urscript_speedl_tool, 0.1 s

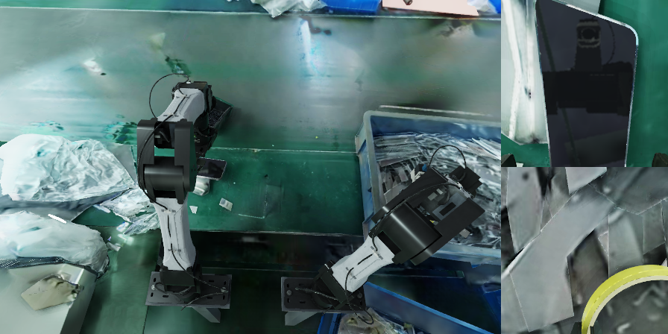R 454 804 359, 8 94 35, 97 1 -24, 7. L -145 762 501, -6 99 -9, 24 10 97, 91. Camera 835, 0 85 53, 100 0 0

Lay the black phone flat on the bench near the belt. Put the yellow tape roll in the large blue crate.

speedl(in_tool([0.000, 0.000, 0.000, 0.00, 0.00, 0.00]), a=5) # right
rq_move(255) # right
speedl(in_tool([-0.001, 0.000, 0.029, 0.00, 0.00, 0.00]), a=5) # left
rq_move(0) # left
